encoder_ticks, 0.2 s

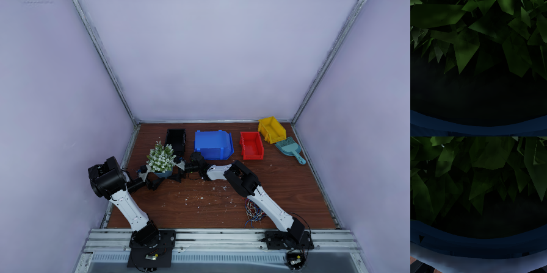R joints 50 157 106 39 -43 -7, 333 273 32, -5 99 -15, 100 5 -2, 90. L joints 37 119 44 -16 82 90, 316 332 36, 60 -79 -14, -80 -60 0, 89. Camera -124 56 881, 64 2 -77, 1 -100 -1
2621,3831,3254,2490,1562,1970,90,2466,3400,2553,1865,2980,3075,89

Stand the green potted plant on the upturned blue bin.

2622,3839,3269,2495,1565,1980,90,2466,3400,2553,1865,2980,3075,89
